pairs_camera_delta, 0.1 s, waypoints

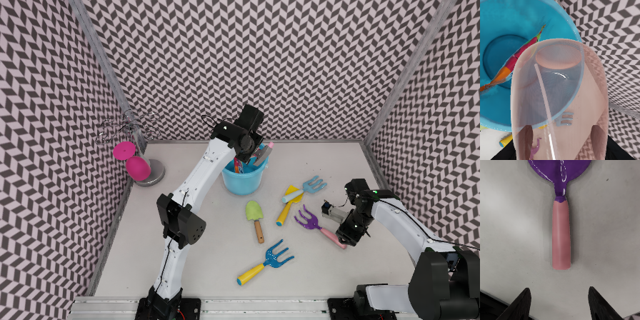R 373 266 821, 1 64 76, 67 -57 48, 58. L 37 -41 835, 20 7 98, 53 -85 -5, 59. Camera 884, -1 -64 -77

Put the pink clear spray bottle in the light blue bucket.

R: position x=+0 y=+0 z=+0 rotation rx=-0.3 ry=+0.3 rz=-0.1 grip=+1 | L: position x=+4 y=-10 z=+1 rotation rx=+1.9 ry=+1.5 rz=-0.3 grip=-38
